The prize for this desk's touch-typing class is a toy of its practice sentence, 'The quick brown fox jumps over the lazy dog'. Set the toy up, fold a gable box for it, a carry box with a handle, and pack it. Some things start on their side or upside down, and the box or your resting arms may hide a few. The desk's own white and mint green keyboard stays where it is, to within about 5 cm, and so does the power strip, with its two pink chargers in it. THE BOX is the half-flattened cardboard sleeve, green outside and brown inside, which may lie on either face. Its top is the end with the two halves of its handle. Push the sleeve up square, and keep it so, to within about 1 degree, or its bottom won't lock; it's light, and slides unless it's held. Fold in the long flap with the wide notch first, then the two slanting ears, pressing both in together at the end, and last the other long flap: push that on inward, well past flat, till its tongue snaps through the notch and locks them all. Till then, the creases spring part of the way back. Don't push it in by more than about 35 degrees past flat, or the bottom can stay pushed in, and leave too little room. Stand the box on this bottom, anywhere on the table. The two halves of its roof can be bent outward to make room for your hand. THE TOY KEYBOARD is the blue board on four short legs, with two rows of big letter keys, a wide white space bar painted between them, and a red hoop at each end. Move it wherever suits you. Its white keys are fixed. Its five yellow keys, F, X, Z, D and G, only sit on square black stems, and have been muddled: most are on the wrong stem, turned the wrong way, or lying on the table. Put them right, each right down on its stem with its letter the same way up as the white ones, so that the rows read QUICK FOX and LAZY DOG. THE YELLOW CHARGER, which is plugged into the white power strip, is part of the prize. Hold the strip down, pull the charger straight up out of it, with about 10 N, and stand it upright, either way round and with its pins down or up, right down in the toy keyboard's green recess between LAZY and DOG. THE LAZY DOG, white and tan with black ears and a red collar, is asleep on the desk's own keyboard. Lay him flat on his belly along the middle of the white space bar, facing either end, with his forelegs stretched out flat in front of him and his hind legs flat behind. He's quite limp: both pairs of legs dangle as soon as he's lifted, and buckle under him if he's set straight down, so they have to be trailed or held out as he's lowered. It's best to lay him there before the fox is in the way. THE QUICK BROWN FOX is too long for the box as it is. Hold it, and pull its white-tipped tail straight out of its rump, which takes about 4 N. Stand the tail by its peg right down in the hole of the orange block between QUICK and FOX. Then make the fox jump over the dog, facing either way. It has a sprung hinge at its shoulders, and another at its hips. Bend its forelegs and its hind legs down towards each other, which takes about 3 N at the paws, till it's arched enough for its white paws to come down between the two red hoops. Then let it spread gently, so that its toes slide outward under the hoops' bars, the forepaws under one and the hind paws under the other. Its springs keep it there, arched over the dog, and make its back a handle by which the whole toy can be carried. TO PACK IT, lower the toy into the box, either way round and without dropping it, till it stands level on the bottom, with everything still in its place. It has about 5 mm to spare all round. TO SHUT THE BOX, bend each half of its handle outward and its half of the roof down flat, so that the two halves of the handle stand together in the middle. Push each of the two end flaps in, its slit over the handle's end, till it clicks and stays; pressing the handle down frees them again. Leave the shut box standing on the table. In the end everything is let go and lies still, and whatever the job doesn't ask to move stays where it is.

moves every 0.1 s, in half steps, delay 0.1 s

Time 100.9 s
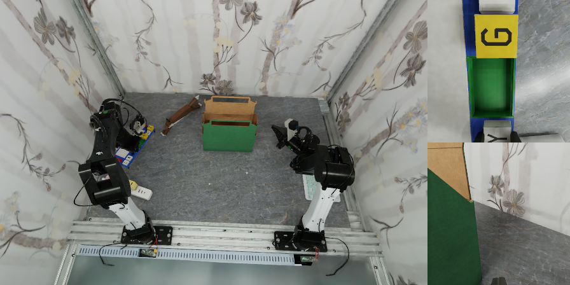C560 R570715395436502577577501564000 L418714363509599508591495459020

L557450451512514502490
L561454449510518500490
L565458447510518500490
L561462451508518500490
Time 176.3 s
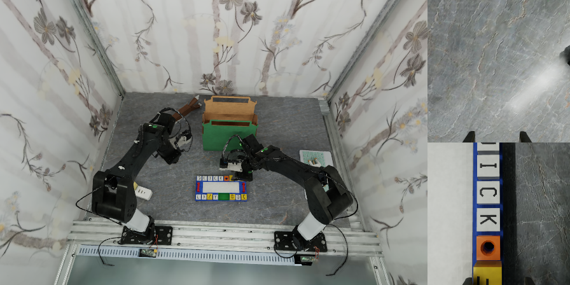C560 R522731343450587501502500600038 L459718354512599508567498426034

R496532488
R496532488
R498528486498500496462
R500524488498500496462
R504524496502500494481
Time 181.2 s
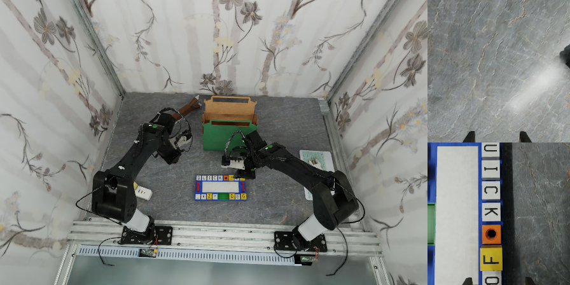C560 R523725343450587503502498600038 L459718354512599508567498426034

R488552490494498498500
R488546492
R490544490
R490544488494500498500
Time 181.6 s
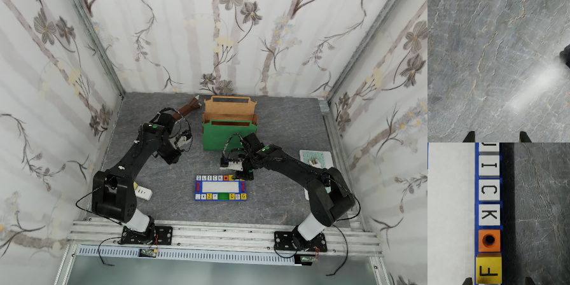C560 R522729343450587503502498600038 L459718354512599508567498426034

R490548486494500496500
R492544486492500496500
R494538488494500496500
R498534488494500498500
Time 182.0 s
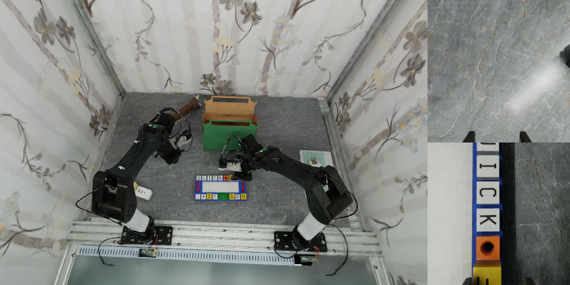C560 R521731343450587502501498600038 L459718354512599508567498426034

R498532488494500498500
R498532488494500498500
R498530486494500498462
R500526486494500498462
R502528492496500496484
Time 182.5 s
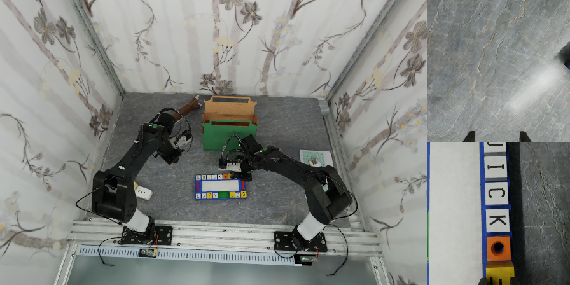C560 R520731343449586502501498600009 L459718354512599508567498426034

R504530486494500494500
R504528486492500494500
R504528486492500494500
R504528486492500494500
R504528486492500494500
R504528486492500496500
R504528486492500496500
R504528486494500496500
R504528486494500496500
R504528486494500496500
R504526486494500496538
R504526486492500496538
R506528488492500494524
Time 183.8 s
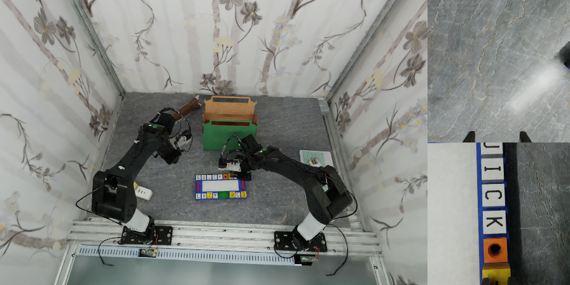C560 R520731343449586502501498600026 L459718354512599508567498426034

R504522488494500496500
R502514490
R502510490
R508488490
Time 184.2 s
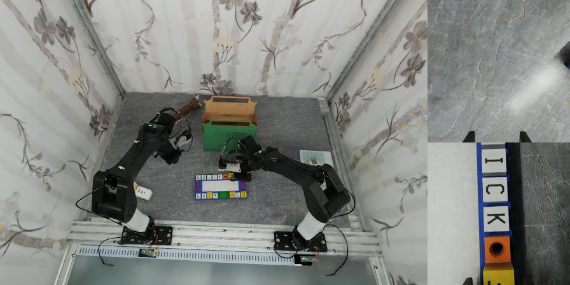C560 R521733343451587501501499600038 L459718354512599508567498426034

R516468490
R522446492
R520422498
R514430504
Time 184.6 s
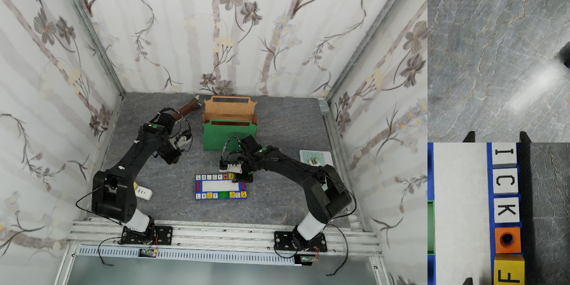C560 R523731341453588498501503600038 L459718354512599508567498426034

R508452500
R504478494
R502486494
R500484498
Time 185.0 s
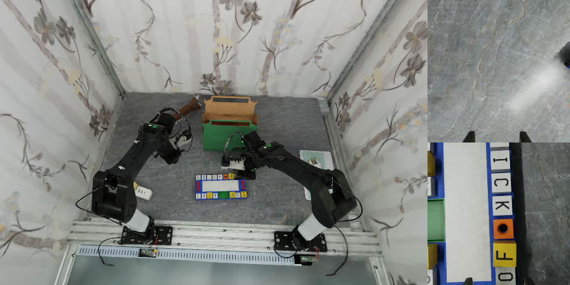C560 R524726341453588499502502600038 L459718354512599508567498426034

R498484502
R496484502
R496484502
R496484502
R496484504
R496484504
R496484502
R496484502
R496484502
R496484504
R496484502
R496484502
R496484502
R496484502
R496484502
R496486502
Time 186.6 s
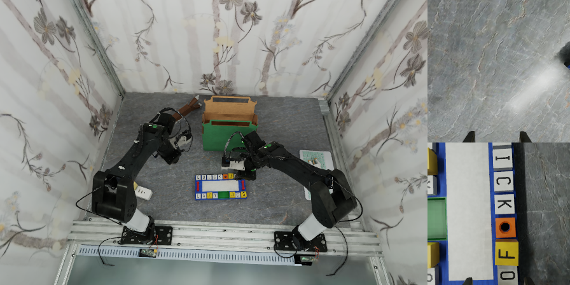C560 R524725341453588499501502600038 L459718354512599508567498426034

R498488502
R498492502
R498496502
hold
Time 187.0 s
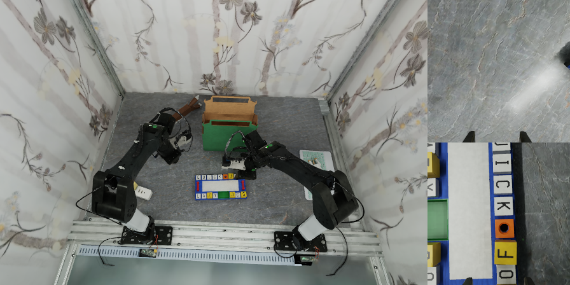C560 R524724341452588499501501600038 L459718354512599508567498426034

hold
R492516506500498500500
R486530510500496500500
R486532510
R482544510
R482546508498496500500
R482548506
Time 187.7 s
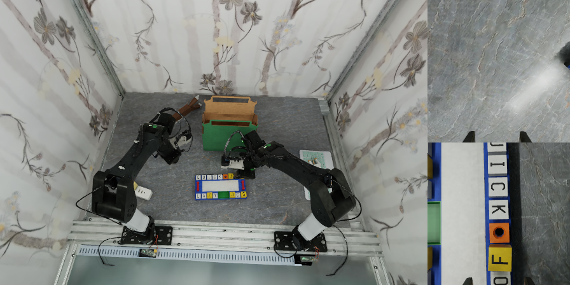C560 R523726343451587500500500600038 L459718354512599508567498426034

R486544502
R488542496
R490542492
R490548488496496496500
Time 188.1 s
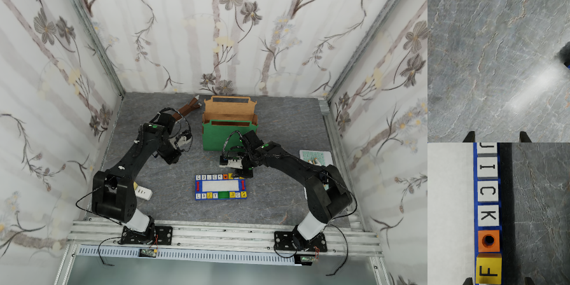C560 R521728345450587501500498600038 L459718354512599508567498426034

R492552486494496496500
R494550486494498496500
R496542486494498496500
R498536486494498496500
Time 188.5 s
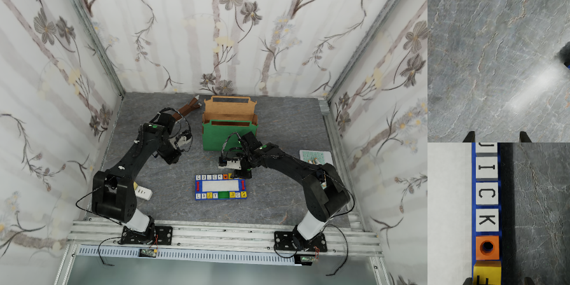C560 R520731345450587501499498600038 L459718354512599508567498426034

R498534486494498496500
R498534486492498496500
R500532486492498496462
R502530486492498494462
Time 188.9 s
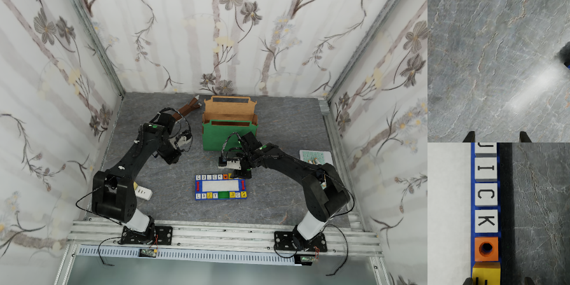C560 R520731345450586501499498600027 L459718354512599508567498426034

R502528486492498494485
R502528486492498494500
R500528486494498496500
R500528486494498496500
R500528486494498496500
R500528486494498496500
R500528486494498496500
R502528486494498496500
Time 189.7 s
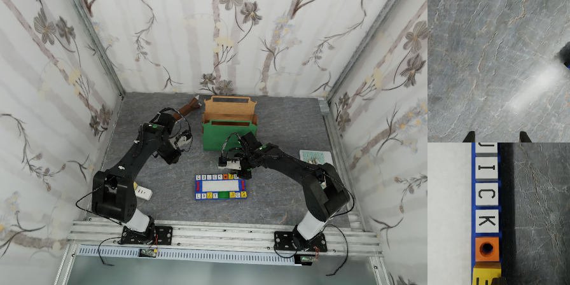C560 R520731345449586501499498600000 L459718354512599508567498426034

R502526488494500494500
R504526488492500494500
R506526488492500492500
R506526488492500492500
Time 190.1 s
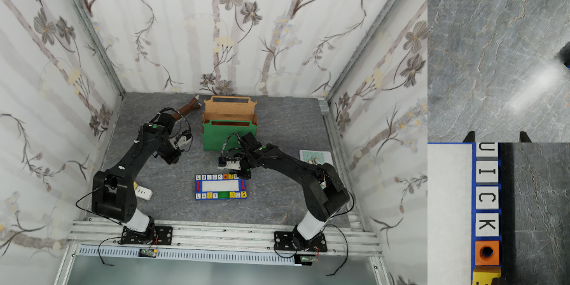C560 R519731345448586501498497600000 L459718354512599508567498426034

R508526488492500492500
R508526488492500492538
R508526488492500492538
R508526488492500492524
R512526484490500490500
R512526482490500490500
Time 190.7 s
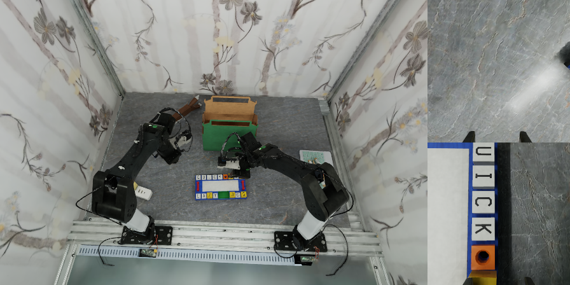C560 R519731346447585502498496600038 L459718354512599508567498426034

R512526484492500490500
R520504484492500490500
R528482484490500490500
R534462483490500490500
R538440485492500492500
R528442498
R518448506
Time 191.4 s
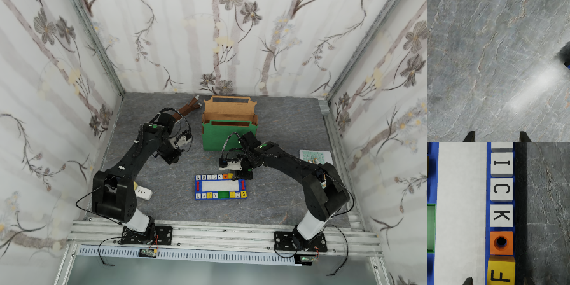C560 R522729343451587496497503600038 L459718354512599508567498426034

R510466504
R508474502
R506474506
R504474508506502502500
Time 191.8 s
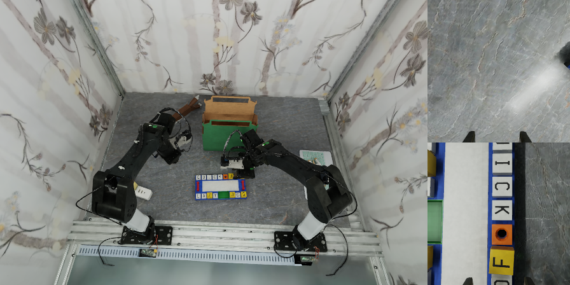C560 R523727342452588495497503600038 L459718354512599508567498426034

R502474510506502502500
R502474510506502502500
R502474510506502502500
R502474510506502502500
R502474510506502502500
R502474510506502502500
R504480510506502502500
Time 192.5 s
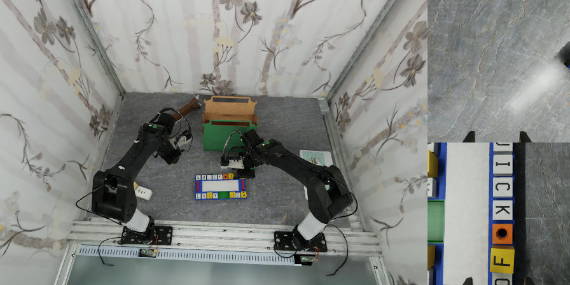C560 R523725342452587496497503600038 L459718354512599508567498426034

R504490506
R506498504
R504500502
R504502502
R504502504
R504502504
R504502502
R504502502
R506502502
R506502502
R504502502
R504502502
R506502502
R506502502
R500520502
R494536502
R494538500
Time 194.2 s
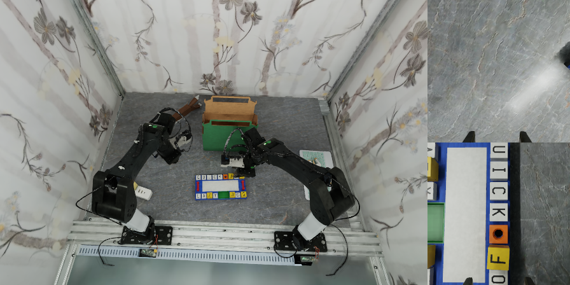C560 R523724343450587498497500600038 L459718354512599508567498426034

R494550498
R494554498
R492558496496502496500
R494552494494502494500
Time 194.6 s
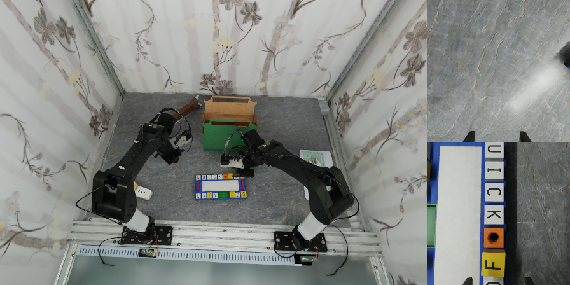C560 R522726344449586499497499600038 L459718354512599508567498426034

R494548496496502494500
R494546496496504496500
R496548494496502496500
R496550492494502494500
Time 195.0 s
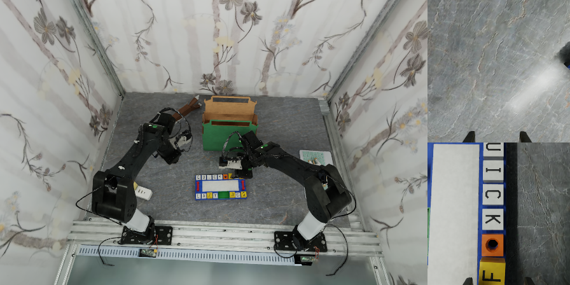C560 R521729344449586500497499600038 L459718354512599508567498426034

R496546494496502494500
R498540494496502494500
R502536494496502494500
R504534492494502494500
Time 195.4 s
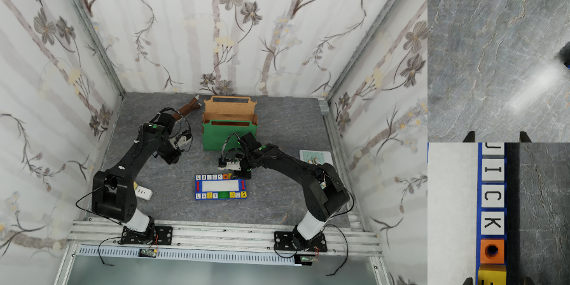C560 R520731344449586500497498600038 L459718354512599508567498426034

R504534492494502494500
R504530492494502494463
R506528492494502494463
R506528494496502494484
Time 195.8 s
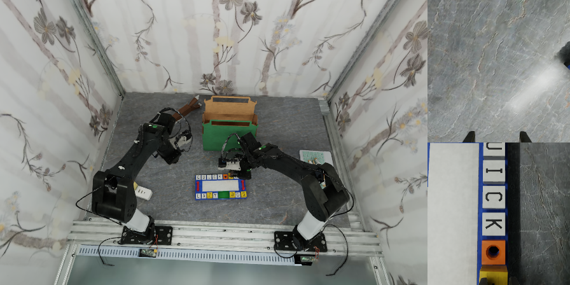C560 R519731344449586500497499600008 L459718354512599508567498426034

R508530492494502492500
R508530492494502494500
R508528492494502494500
R508530492494502494500
R506530490494502494500
R506530490494502494500
R506528490494502494500
R508530492494502494500
R508530492494502494500
R508528492494502494500
R506530490494502494500
R506528490494502494500
R506530490494502494500
R508528492494502494500
R508530492494502494500
R508528492494502494500
R506530490494502494500
R506528490494502494500
R506528490494502494500
R508530492494502494500
R508528492494502494500
R508530492494502494500
R506530490494502494500
R506528490494502494500
R506528490494502494538
R508530492494502494538
R508530492494502494524
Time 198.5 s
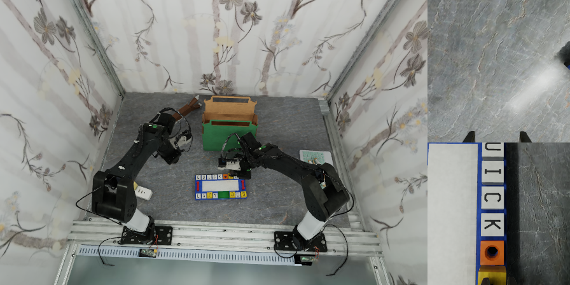C560 R519731344449586500497498600026 L459718354512599508567498426034

R508528492494502494500
R506528490494502494500
R506528490494502494500
R514508490494502494500
R522486492494502494500
R528464492494502494500
R528442498
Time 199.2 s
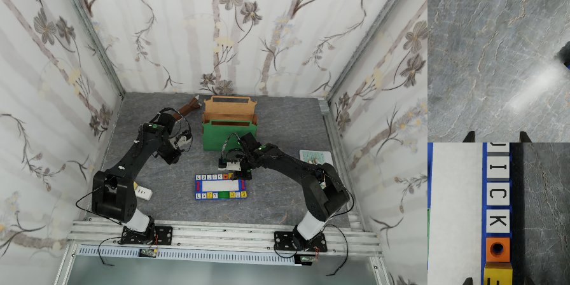C560 R521731343450587498497501600038 L459718354512599508567498426034

R520450502
R514474496
R510500490
R508510492496500496500
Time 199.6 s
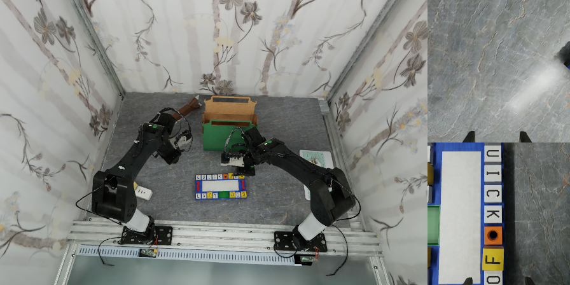C560 R523723344450587499498499600038 L459718354512599508567498426034

R506508496
R504506498
R504506498
R504506498
R504506498
R504506498
R504506498
R504506498
R504506498
R504506498
R504506498
R504506498
R504506498
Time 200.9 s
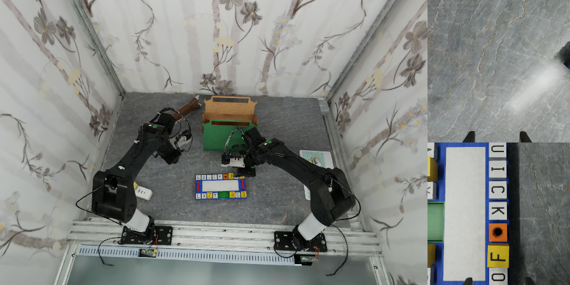C560 R523723343451587498498501600038 L459718354512599508567498426034

R502504500
hold
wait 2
R494518502
R488534502
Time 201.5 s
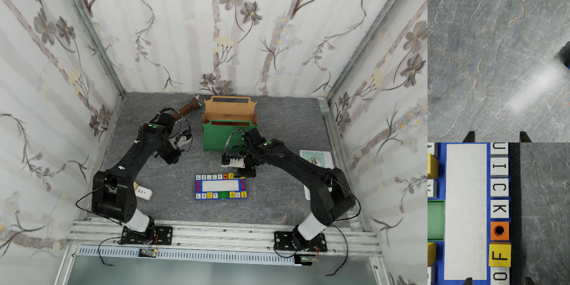C560 R524724343451587498498501600038 L459718354512599508567498426034

R488534504
R484538506
R480538508
R480540506
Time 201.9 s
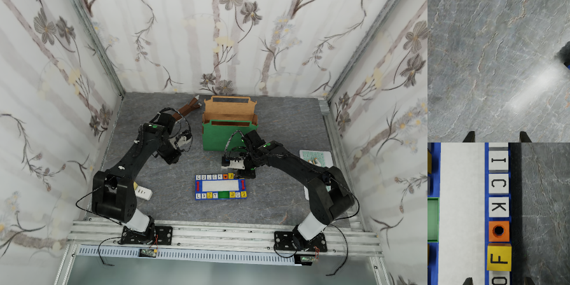C560 R524727343451587499498500600038 L459718354512599508567498426034

R482532502
R482528502
R482526502
R482528500
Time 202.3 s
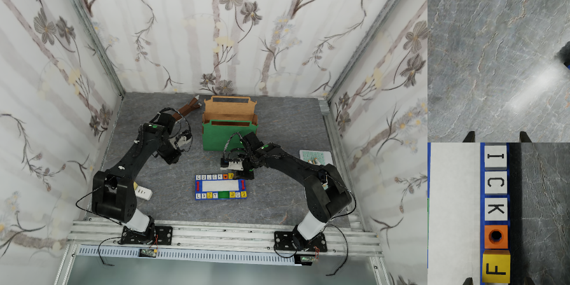C560 R523731344451587499498500600038 L459718354512599508567498426034

R482532498
R484528498
R486522498
R488516498
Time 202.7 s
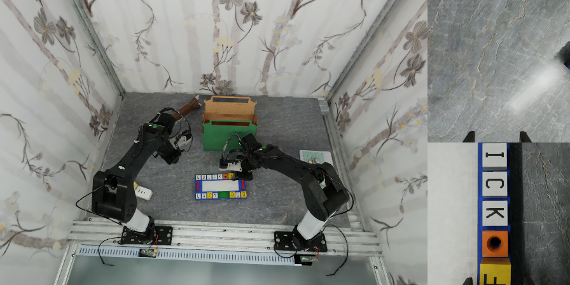C560 R522733344451587499498500600038 L459718354512599508567498426034

R488514498
R490514498
R490510496496500498462
R492508496496500498462
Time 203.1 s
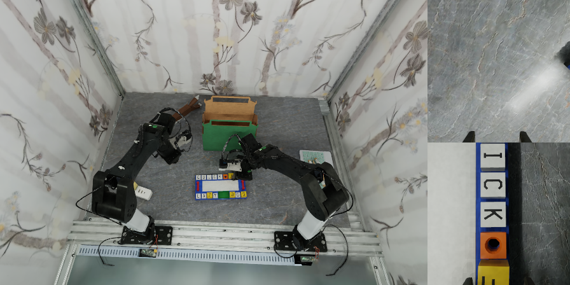C560 R521734344451587499498499600030 L459718354512599508567498426034

R492508498498500498480
R492508498496500500480
R492508498496500500480
R492508498
R490508496
R492508498
R492508498
R492508498
R492508498
R492508498
R492508498
R492508498
R492508498
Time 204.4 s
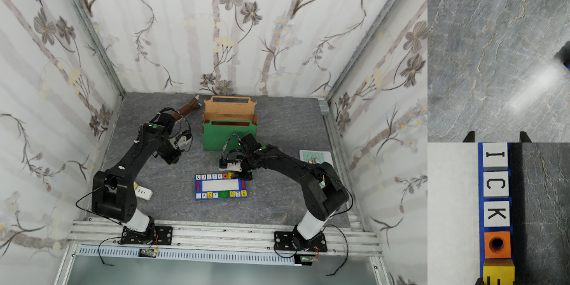C560 R521734344451587499498500600021 L459718354512599508567498426034

R492508498
R492508498498500500514
R492508498498500500512
R492508498498498500511
R492500500
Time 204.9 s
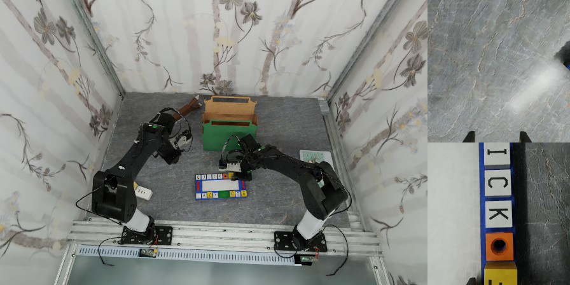C560 R521735343452588498498501600033 L459718354512599508567498426034

R494494502
R494494502
R492498502
R492500502
R492500502
R492500502
R492500502
R492500502
R494498502502500502467
R496494502500500500467
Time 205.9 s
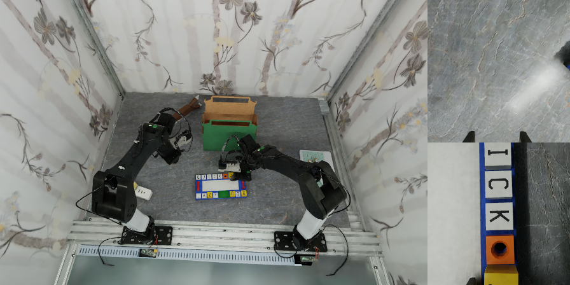C560 R521735343452587498498501600028 L459718354512599508567498426034

R500496500500500500479
R500496500500500500479
R500494500500500500479
R500496500
R500494500
R500494500
R500494500
R500496500
R500494500
R500494500
R500496500
R500496500
R500494500
R500496500
R500496500
R500496500
R500494500
R500496500
R500496500
R500496500
R500496500
R500496500
R500496500
R500496500
R500496500
R500448502
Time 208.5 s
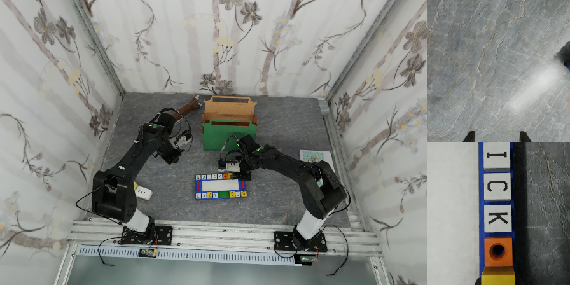C560 R520735343452587498498501600022 L459718354512599508567498426034

R500400502
R500408502
R504436494
R512476492498516496490
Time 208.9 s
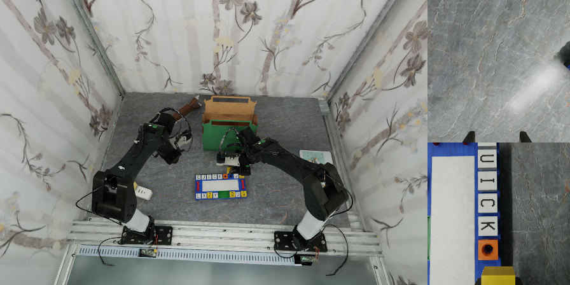C560 R519724346450587500497499600022 L459718354512599508567498426034

R514496502494532490490
R510496518498544490490
R510496526500552490490
R511498534504556492490
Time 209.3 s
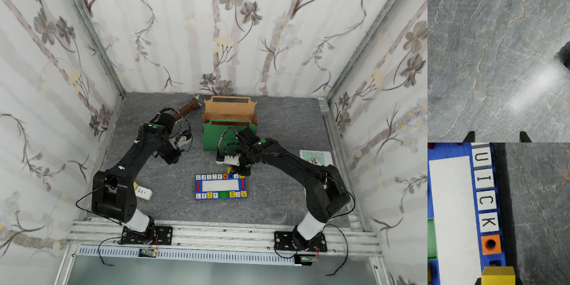C560 R520724345455589501510503599022 L459718354512599508567498426034

R509500540506560496490
R509508542508560498490
R511514540508560500490
R509520540510560502490
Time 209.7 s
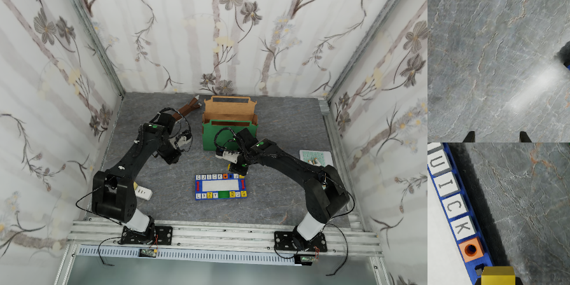C560 R521726349461591512535503594022 L459718354512599508567498426034

R509522542512562504490
R507528544512562506490
R505534548514562508490
R505540544514554508490
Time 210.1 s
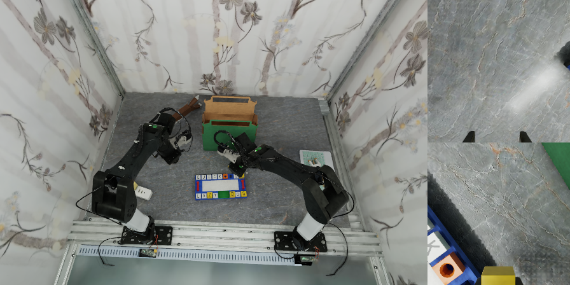C560 R522730352466591523559501581022 L459718354512599508567498426034

R505544538512544508490
R504542532510534506490
R504532530510528506490
R502518526510520504490
